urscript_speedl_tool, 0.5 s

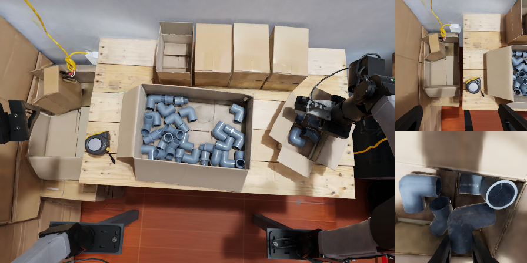R 361 701 170, -1 100 -2, 37 2 93, 26. L -349 451 136, 1 86 50, 100 0 -3, 92. Camera 753, 0 98 21, 100 0 0

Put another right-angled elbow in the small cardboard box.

speedl(in_tool([-0.001, 0.000, 0.002, 0.00, 0.00, 0.00]), a=5) # right
rq_move(203) # right
speedl(in_tool([0.000, 0.000, 0.000, 0.00, 0.00, 0.00]), a=5) # left
rq_move(0) # left
